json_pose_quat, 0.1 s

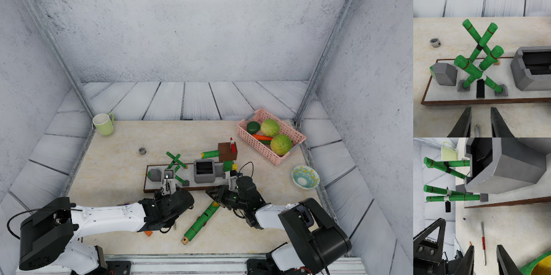R 261 -79 82, 44 80 -41, 0 -46 -89, 26. L 272 69 119, 86 3 -50, 2 -100 -3, 24. Camera -127 -64 881, 65 0 -76, -1 -100 0
{"right": {"position": [0.261, -0.079, 0.082], "rotation": [0.508, -0.831, 0.119, -0.192], "gripper": 0.026}, "left": {"position": [0.272, 0.069, 0.119], "rotation": [0.017, -0.867, -0.004, -0.499], "gripper": 0.024}}

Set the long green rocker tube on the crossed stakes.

{"left": {"position": [0.246, 0.060, 0.120], "rotation": [-0.004, -0.874, 0.028, -0.485]}}
